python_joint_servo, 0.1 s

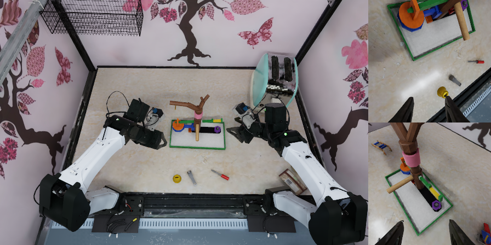R joints 11 63 42 -24 -33 -26, 283 -160 177, 49 63 -60, 78 -63 -2, 60. L joints -23 73 57 -54 23 -3, 222 135 148, 15 -48 -87, -42 -82 38, 41. Camera -120 42 918, 49 0 -87, 0 -100 0
right.servo_j([0.190, 1.108, 0.735, -0.422, -0.572, -0.462])
right.gripper.move(0.060)
left.servo_j([-0.397, 1.277, 0.988, -0.939, 0.403, -0.060])
left.gripper.move(0.041)

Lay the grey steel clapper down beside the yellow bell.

right.servo_j([0.070, 1.097, 0.855, -0.756, -0.538, -0.654])
right.gripper.move(0.061)
left.servo_j([-0.478, 1.336, 1.016, -0.984, 0.361, -0.276])
